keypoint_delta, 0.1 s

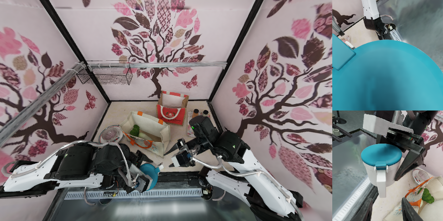R 15 431 101, -86 42 -29, -44 -31 84, 45. L -86 475 63, 66 75 -4, -39 30 -87, 81. Camera 799, 0 77 64, 100 0 0

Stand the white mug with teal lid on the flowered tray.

R490506496505496492503497481 L500500500516488535484512465
